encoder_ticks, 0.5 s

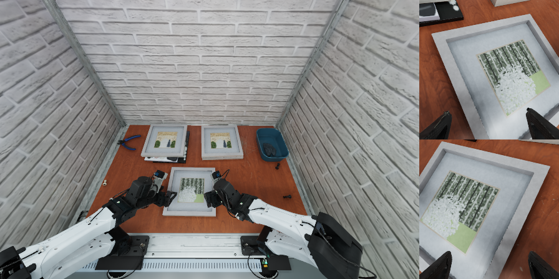R joints 49 69 26 -6 5 26, 211 -80 68, 49 45 -75, 43 -87 -24, 86. L joints -33 54 19 -11 6 -14, 214 139 77, 52 -47 -72, -43 -87 25, 83. Camera -45 -57 802, 63 -1 -78, 0 -100 1
2607,2830,2349,1978,2103,2339,86,1676,2665,2268,1922,2120,1888,83

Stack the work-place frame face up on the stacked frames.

2614,2818,2330,2008,2129,2350,86,1673,2670,2258,1935,2106,1883,82
